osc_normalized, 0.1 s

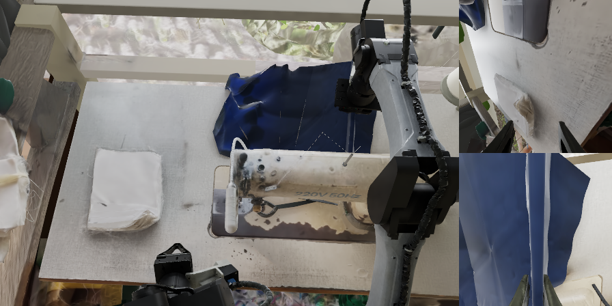R 510 -235 102, 18 -12 -98, -15 -98 10, 16. L 154 143 83, 66 10 -75, -74 -9 -66, 48. Camera 48 35 822, 42 2 -91, 4 -100 0

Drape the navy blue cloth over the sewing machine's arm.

[-0.013, 0.026, 0.070, 0.069, -0.037, -0.080, 1.00, 0.000, 0.000, 0.000, 0.000, 0.000, 0.000, -0.03]
